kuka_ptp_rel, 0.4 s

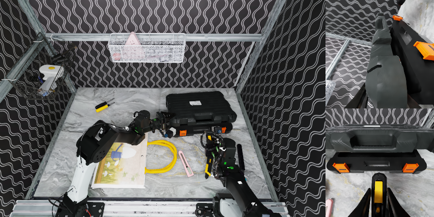R joints -2 53 14 10 -7 -4, 303 -294 99, 87 10 -49, 10 -99 -1, 28. L joints -36 128 70 51 28 78, 421 -111 119, 42 -90 -11, -28 -1 -96, 39. Camera -129 -58 891, 62 1 -78, 1 -100 0

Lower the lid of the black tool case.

R: GRIP(21.5)
L: PTP_REL {A1 0.05, A2 0.03, A3 0.06, A4 -0.07, A5 0.03, A6 0.00}
L: GRIP(0.0)
